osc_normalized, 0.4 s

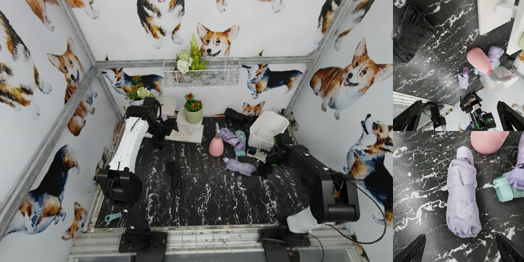R 307 -231 99, 23 51 -83, 92 -40 1, 90. L 368 175 259, 18 -46 -87, 82 -42 39, 91. Camera -127 66 901, 65 0 -76, -3 -100 -2

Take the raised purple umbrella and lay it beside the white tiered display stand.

[0.001, -0.016, 0.002, 0.005, 0.001, -0.002, -1.00, 0.000, 0.000, 0.000, 0.000, 0.000, 0.000, -1.00]
